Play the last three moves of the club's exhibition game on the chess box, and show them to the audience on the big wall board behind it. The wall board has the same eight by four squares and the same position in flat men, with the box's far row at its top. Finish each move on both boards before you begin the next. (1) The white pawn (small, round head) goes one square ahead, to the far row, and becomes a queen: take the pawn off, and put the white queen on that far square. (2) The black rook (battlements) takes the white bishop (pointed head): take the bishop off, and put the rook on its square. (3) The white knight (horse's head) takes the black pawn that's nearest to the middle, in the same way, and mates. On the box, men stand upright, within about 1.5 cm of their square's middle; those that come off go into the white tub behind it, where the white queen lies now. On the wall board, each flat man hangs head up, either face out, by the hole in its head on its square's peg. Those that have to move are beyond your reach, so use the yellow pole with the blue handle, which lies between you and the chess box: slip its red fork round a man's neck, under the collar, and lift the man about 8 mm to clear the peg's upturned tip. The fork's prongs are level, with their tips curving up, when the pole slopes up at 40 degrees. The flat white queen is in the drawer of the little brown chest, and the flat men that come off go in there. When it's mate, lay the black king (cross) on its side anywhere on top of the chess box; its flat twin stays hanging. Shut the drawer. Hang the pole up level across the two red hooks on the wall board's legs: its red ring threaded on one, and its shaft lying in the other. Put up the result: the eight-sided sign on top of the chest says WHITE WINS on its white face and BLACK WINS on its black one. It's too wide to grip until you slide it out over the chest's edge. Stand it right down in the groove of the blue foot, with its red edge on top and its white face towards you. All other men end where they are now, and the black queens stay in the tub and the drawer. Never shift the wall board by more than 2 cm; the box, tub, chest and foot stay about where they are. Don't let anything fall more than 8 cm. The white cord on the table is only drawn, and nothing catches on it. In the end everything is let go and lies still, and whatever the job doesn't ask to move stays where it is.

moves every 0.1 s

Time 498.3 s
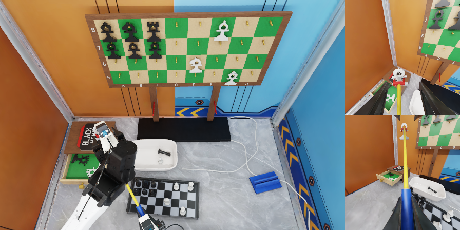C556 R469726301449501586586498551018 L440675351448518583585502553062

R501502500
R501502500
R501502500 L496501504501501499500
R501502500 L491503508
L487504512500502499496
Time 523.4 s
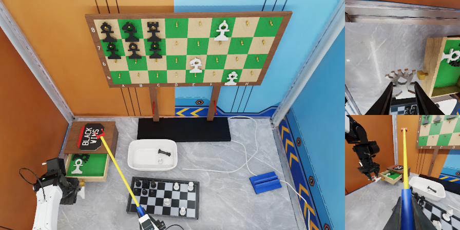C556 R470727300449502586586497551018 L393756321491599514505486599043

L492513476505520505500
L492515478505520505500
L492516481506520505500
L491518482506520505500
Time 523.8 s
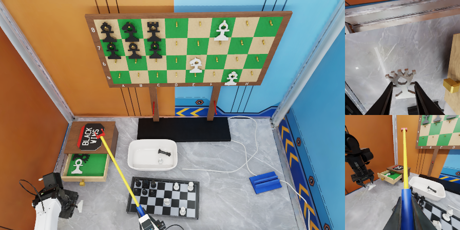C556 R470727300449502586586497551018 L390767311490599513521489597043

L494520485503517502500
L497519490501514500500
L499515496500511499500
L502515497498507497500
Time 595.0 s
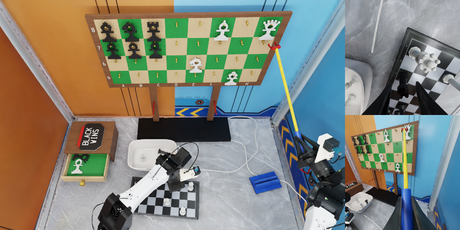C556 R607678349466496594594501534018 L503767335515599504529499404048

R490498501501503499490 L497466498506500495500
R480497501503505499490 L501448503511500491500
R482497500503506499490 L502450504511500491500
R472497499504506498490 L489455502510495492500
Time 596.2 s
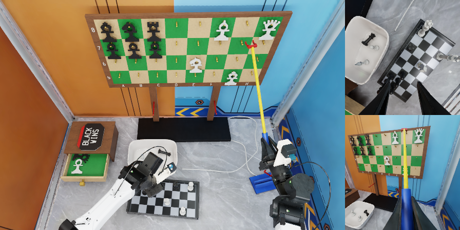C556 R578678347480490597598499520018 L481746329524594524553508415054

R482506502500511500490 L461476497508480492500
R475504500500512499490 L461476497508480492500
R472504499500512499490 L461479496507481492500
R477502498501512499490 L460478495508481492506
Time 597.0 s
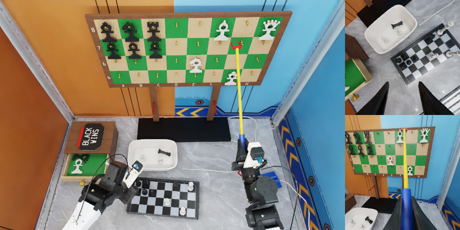C556 R558679346492489599600499508018 L456736324523588542580508440059

R479490500504511501490 L461485487504483493500
R474491501503512501490 L461485487504483493500
R471490501503513502490 L462486486504484493500
R468487499503514502490 L462487486504484493500
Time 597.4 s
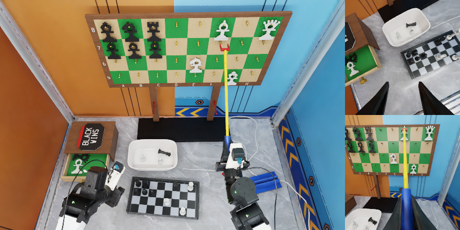C556 R545681346498491600600498502018 L443732322519584550589506455059

R470486501504515503490 L461487486505484493500
R476486503503515503490 L462486486505484493500
R480487505503515503490 L466488487504486493500
R488487511503513503490 L472489488504488494506
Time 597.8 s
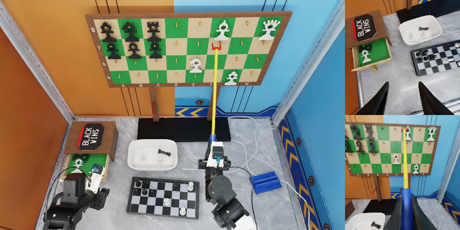C556 R534681348508491599600498492018 L429727319514581558596504472061

R493488515503511503490 L479493489503491494506
R497488515502509502490 L486495491502494495500
R497490513502507501490 L494495494502497497500
R498492512501505501490 L500494497502499498500
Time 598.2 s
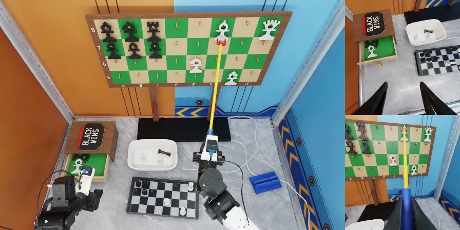C556 R533680353517491598599500483018 L424726317512580559598501479065

R497494511501504500490 L502493499503500498500
R497496511500503500490 L502491500504500498500
R496497510500503499490 L501490501504500499500
R495500507500501499490 L502490500504501499500
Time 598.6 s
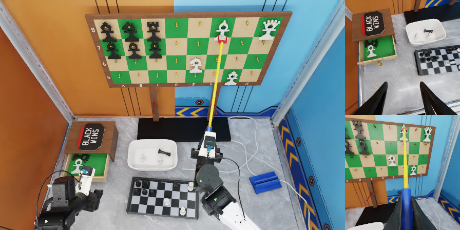C556 R532679355519491598598500481018 L424726317512580559598501479065

R495503504499499498490 L501490500504500499500
R495504503 L501490501504500499500
R495503502 L501490501504500499500
R496503502 L501490500504500499500
R496503502 L501490501504500499500
R496503502 L501490501504500499500
R496503502 L501490501504500499500
R497503502 L500490501504500499500
R497503502 L500490501504500499500
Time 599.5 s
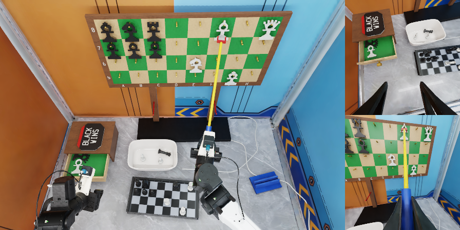C556 R532680356519491598598499481018 L424726317512580559598500479065

R498502502 L501491500504500499500
R498502501 L501492500504500499500
R498501501 L501492500504500499500
R498501501 L501492500503500499500
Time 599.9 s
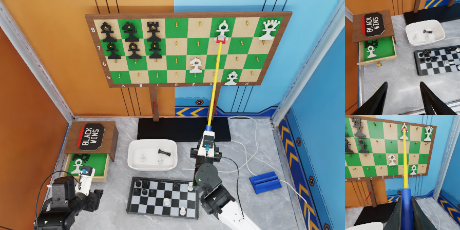C556 R532680356519492598598498481018 L424725317513579560598500479065

R498501501 L501493500503500499500
R498501501 L501493501503500499500
R498501501 L501493501503500499500
R498501501 L501493500503500499500
R498501501 L501493501503500499500
R498501501 L501493501503500499500
L500493501503500499500
L500493501503500499500
L500493501503500499500
L500493501503500499500
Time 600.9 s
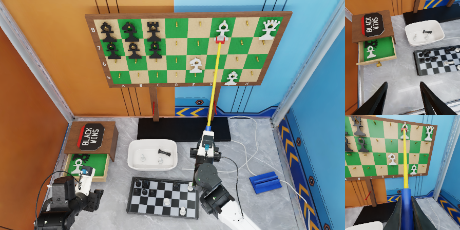C556 R531681356519492598598498481018 L425725317513579560598500479065

L500493501503500500500
L500493500
L500493500
R500499503 L500494500
R500498506500501500490 L500494500
R500498509 L500494500
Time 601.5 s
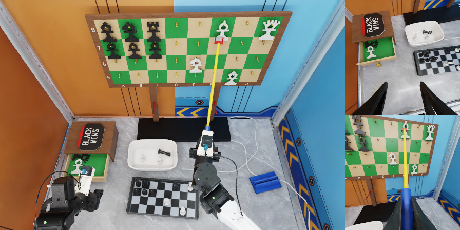C556 R531682357519492598598497481018 L425725317513579560598500479065

R501495510 L500494500
R504492507 L500494500
R504491506502502501490 L500494500
R503492507 L500495501
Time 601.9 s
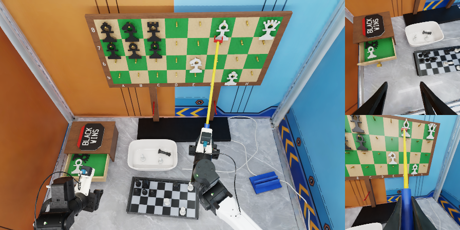C556 R531682359520492598598497480018 L425724317513578561598500479065

R501493509 L500496501
R502494508501502501490
R503492505
R504491502
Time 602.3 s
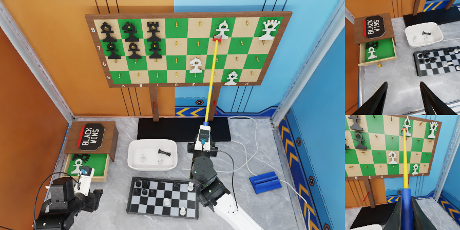C556 R530682362520493598598496480018 L425724317513578561598500479065

R504491500
R504492500
R504492500
R504492500
R504492500
R504493500
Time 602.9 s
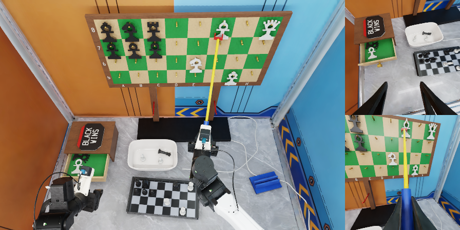C556 R530681362521492598598497479018 L425724317513578561598500479065

R503496500
R502499500
hold
hold
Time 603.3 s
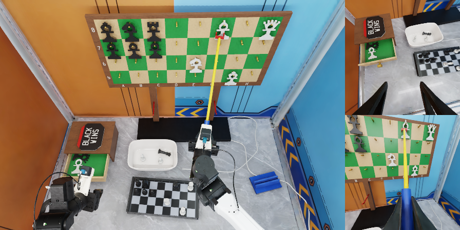C556 R531680362521491597598498479018 L425723317513578562598500479065

R504500501
R506501502500502500490
R505501502
R503501501
hold
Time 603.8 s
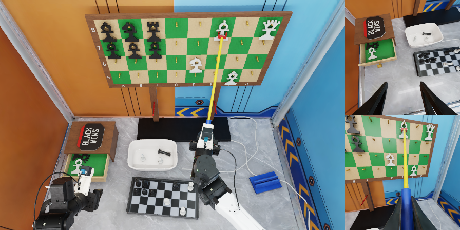C556 R532680362522491597597498478018 L425723317513578562598500479065

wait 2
R500501504
R499501508
R499501508500501500490
R498497505
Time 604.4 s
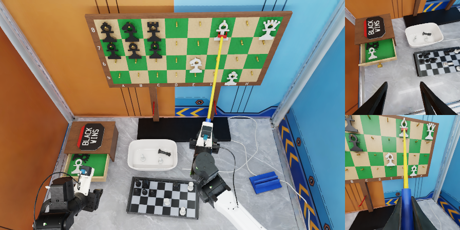C556 R532681364523492597597497477018 L425723317513578562598501479065

R497493501501500501490
R497490500
R497492500501500501490
R497495500501500501490
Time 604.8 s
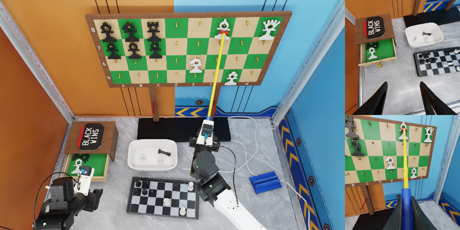C556 R532677365523490597597500477018 L425723317513578562598501479065

R496497501
R497499500
R497499500
R498500499
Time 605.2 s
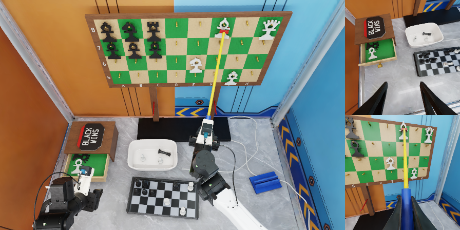C556 R532677365523489597597500477018 L425723317513578562598501479065

R498500499
R498500499
R498500499
R498500499
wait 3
R499502500
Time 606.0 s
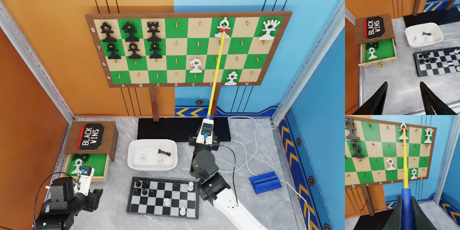C556 R532677365523489597597500477018 L425723317513578562598501479065

hold
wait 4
R498500498
R496500495500501501490
R494499493
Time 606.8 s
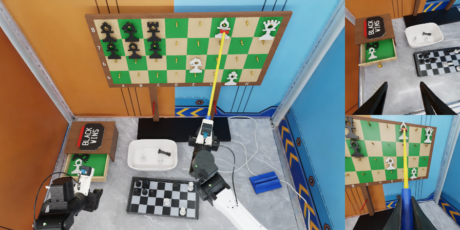C556 R531677364524490597597500476018 L425723317513578562598501479065

R493499492500501501490
R494498492500502501490
R496498492
R495497490500503502490
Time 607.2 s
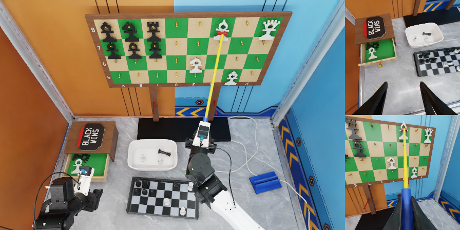C556 R529677362525490596597501475018 L425723317513578562598501479065

R494497489500503502490
R493497487500503503490
R493497487500503502490
R498501481500503502490
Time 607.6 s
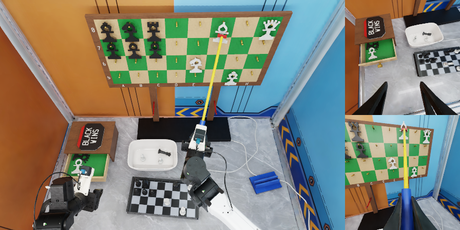C556 R526676359527491596596502473018 L425723317513578562598501479065

R502503474
R498509467500499501490
R493513461500495501490
R494507468502495502490
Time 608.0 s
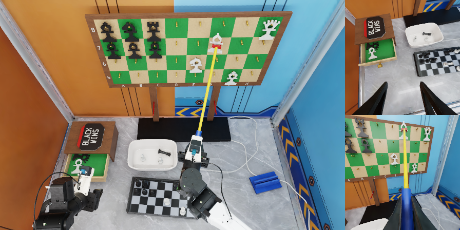C556 R522681350525493597597500475018 L425723317513578562598501479065

R489509472502492502490
R485513475502490502490
R479519473501488501490
R475521471501487501490
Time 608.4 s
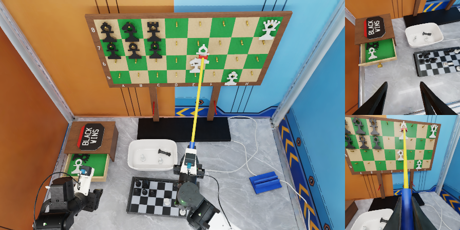C556 R516687342516494599599499484018 L425723317513578562598501479065

R474520471501486502490
R476518472501486503490
R477517472501486504490
R477517471502486505490
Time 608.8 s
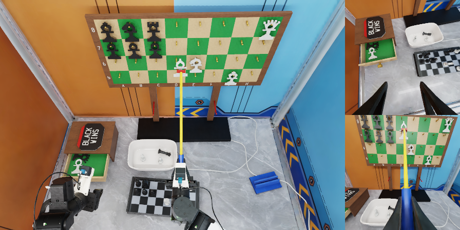C556 R506695334503496600600496497018 L425723317513578562598501479065

R479517473501486505490
R478519474501486504490 L501486506503497502500
R478518476501487504490 L501472511506494504500
R486510482501490505490 L501474510505495504500
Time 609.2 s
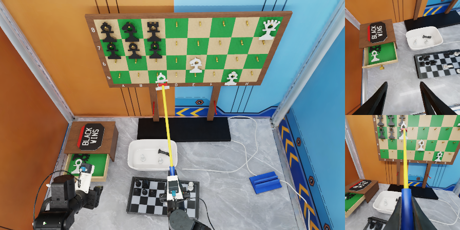C556 R499703327490497600599495509018 L426718320511575565598504480065

R486510483501491505490 L501473510505492504500
R486513483500491504490 L501474510504489505500
R483518480500490503490 L504470512504488506500
R478524477499488502490 L502465513506486506500
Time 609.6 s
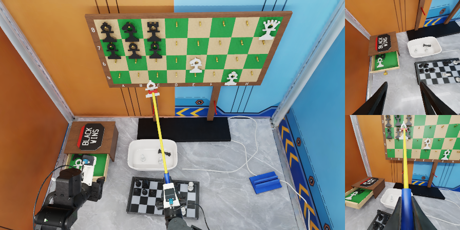C556 R494706322483497598598497517018 L429707324504570572598510485065

R475527476499487502490 L498465513506484506500
R474529474498486501490 L497466513506483507500
R473529473498486502490 L497469513507482506500
R473529472498485502490 L497471513508482506500
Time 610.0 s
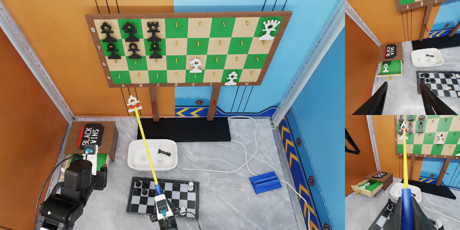C556 R485714314471499596595496529018 L432694330493562578599515497065

R474528473498486503490 L496474512508482506500
R474529473498486502490 L495476512509483504500
R474528473498486502490 L495479512509485503500
R478523476498487503490 L494484509508487502500
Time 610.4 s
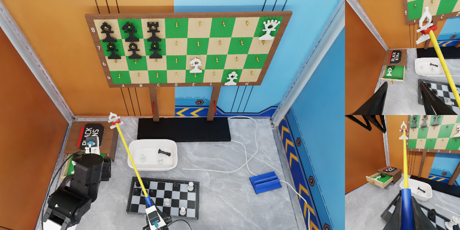C556 R476723306458502591591495542018 L434686334481555582598518510065

R481520479498488503490 L498481512511486502500
R484518481498490503490 L501478515513485501500
R489509487499494504490 L504475520517483500500
R494503493499497504490 L504475523519481499500
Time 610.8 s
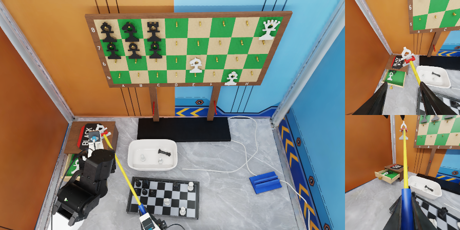C556 R471728301451504587587495549018 L436680339471545585596518523065

R499498498500499504490 L500481517515485499500
R501496499500499504490 L500488517515484499500
R501496499500499504490 L500492516516485499500
R501496499500499504490 L502495514514487499500
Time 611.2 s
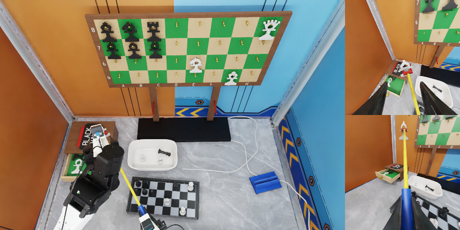C556 R471728301451504587587495549018 L438676345461533586592513536065

R501496499500499504490 L503500514512488499500
R501496499500499504490 L502499514511488498500
R501496499500499504490 L503499512511489498500
R501496499500499504490 L503501510510490499500
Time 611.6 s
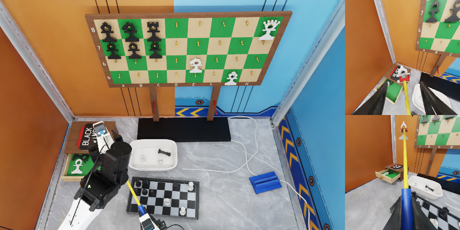C556 R471727301451503587587496549018 L439675349454525585589506545065

R501497499500499503490 L501502506507493499500
L501502506506493499500
L502503507506493499500
R501502499 L503504508506493500500
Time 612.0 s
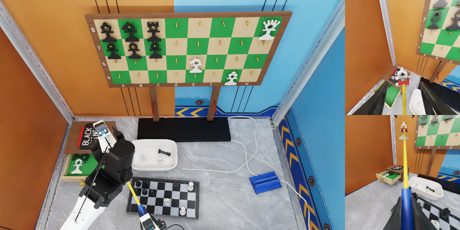C556 R471726301451502587587498549018 L440674351450519585586501550065

R501502499 L502506505503496500500
R501502499 L499507502
R501503499 L499507500
R501503499 L498508500
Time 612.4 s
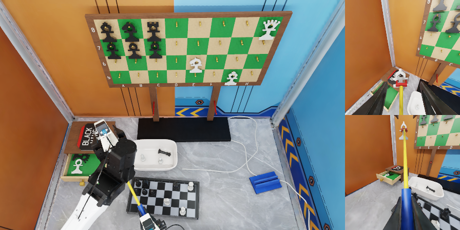C556 R471726301451502587587498549018 L440674352449518584586499552065

R501503499 L498508499
R501503499 L498508499
R501503499 L498507499
R502503500 L498506499
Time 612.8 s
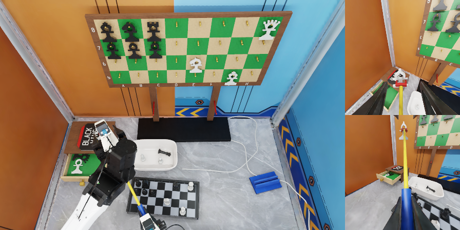C556 R471726301451502587587498550018 L440674352449518584586499552065

R501502500 L498506499
L498506499
L498506499
L498506499
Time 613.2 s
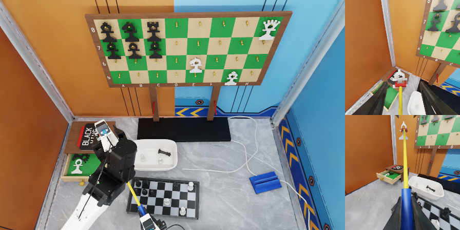C556 R471727301450502587587498550018 L440674352449518584586500552065

L498506499
L499504499
L499502499
hold
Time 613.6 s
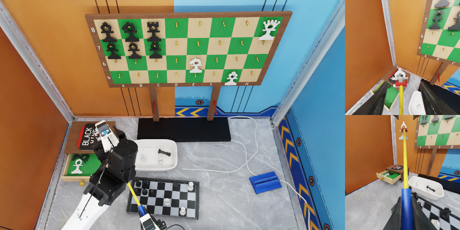C556 R471727301450502587587498550018 L440676352448518584585501553065

hold
L494504506499501500496
L489508513
L492507512
L491506513500502499494
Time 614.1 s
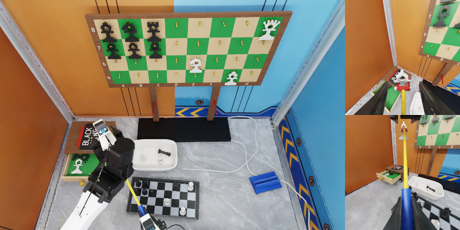C556 R471727301450502587587498550018 L437678354447518583584501554060

L494504513500504499495
L493506514499504500500
L495503511499503500500
L498502509500503500495
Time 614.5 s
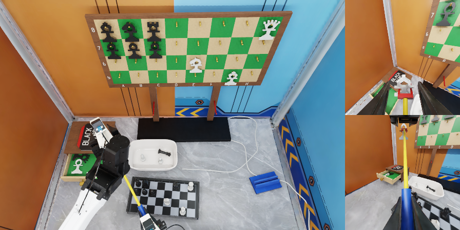C556 R471727301450502587587498550018 L434679357447519583584500554056

L500503509500503501495
L498505510499503501500
L497505510499503501500
L496505511499503501500
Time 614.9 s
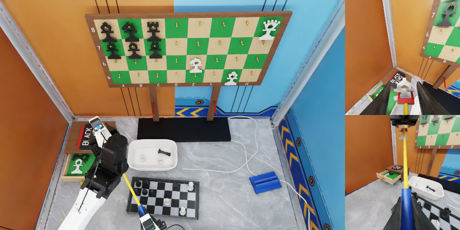C556 R471727301450502587587498550018 L433680359448518583585499553052

L498505510499503501500
L500504507
L502502504499501501500
L503502503
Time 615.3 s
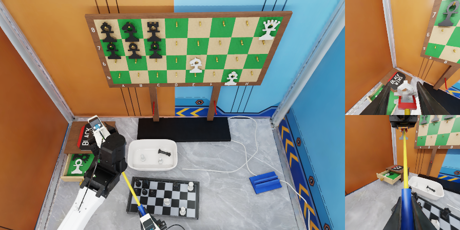C556 R471727301450502587587498550018 L432680360448518583585499553052

L502502503
L502502503
L501502503
L502503503
L501502503
L501502503
L501502503
L502502503
L502502503
L501502503
L501501502
L501501502
L501501502
L501501502
L501501502
L501501502
L501501502
L501501502
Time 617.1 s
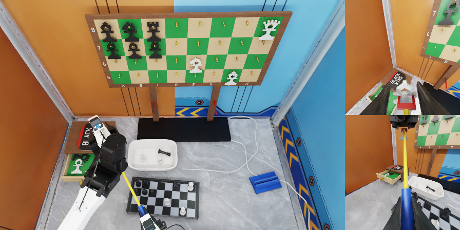C556 R471727301450502587587498550018 L432681360448518583585500553052

hold
hold
hold
L500498500
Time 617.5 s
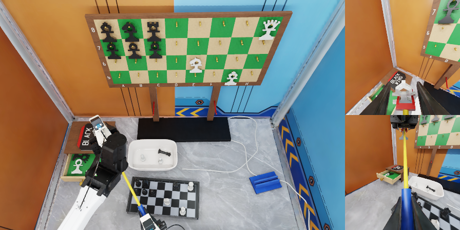C556 R471727301450502587587498550018 L432681360448519583585501553052

L500498500
L500498500500501500495
L500498500500501500495
L500498500500501500490
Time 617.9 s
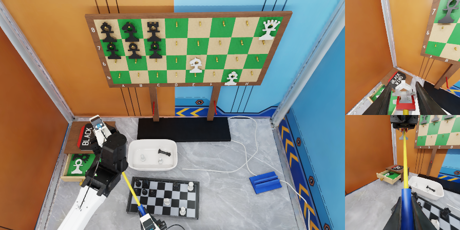C556 R471727301450502587587498550018 L432681360448519583585501553046

L501498500501501500490
L501498500501501499490
L501498500501501499490
L501498500501501499490
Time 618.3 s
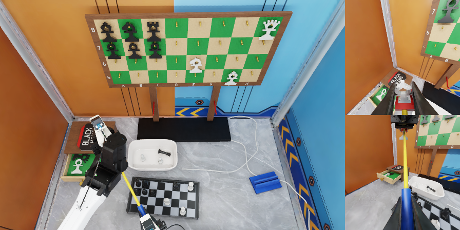C556 R470727301450502586586498550018 L432681360448519583585502553031

L501498500501501499490
L501498500501501499490
L501498500501501499495
L501498500501501499495
